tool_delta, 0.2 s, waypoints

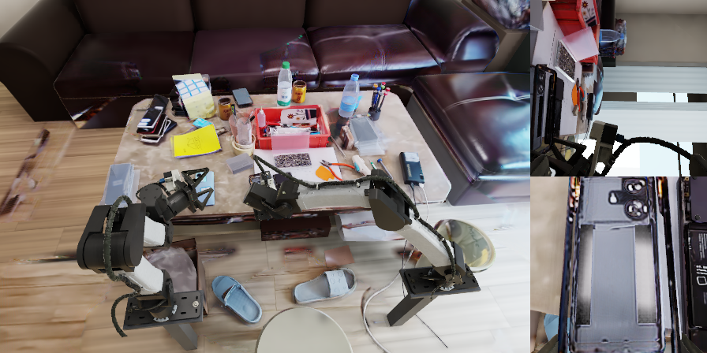R 13 857 596, -14 78 60, 97 -2 25, 74. L -174 723 592, 69 1 72, -1 -100 2, 92. Camera 901, 0 76 65, 100 0 0

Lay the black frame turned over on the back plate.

R497499505501500500484 L500500500500500500501
